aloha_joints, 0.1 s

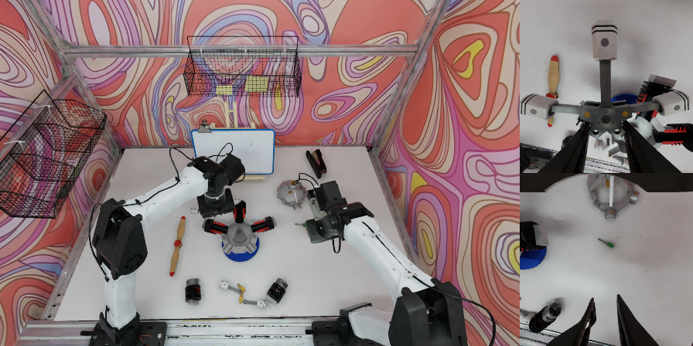R joints 15 72 52 -50 0 0, 262 -238 125, 33 9 -94, 26 -97 0, 27. L joints -38 115 102 -73 -8 -55, 331 78 129, 14 8 -99, 29 -96 -4, 41. Camera -124 -58 881, 64 0 -77, -1 -100 0
[-0.667, 2.010, 1.780, -1.276, -0.148, -0.957, 0.47, 0.257, 1.255, 0.899, -0.867, 0.004, -0.002, 0.31]

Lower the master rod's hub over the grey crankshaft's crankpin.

[-0.784, 1.938, 1.789, -1.288, -0.164, -0.924, 0.00, 0.261, 1.261, 0.902, -0.837, 0.000, -0.004, 0.32]
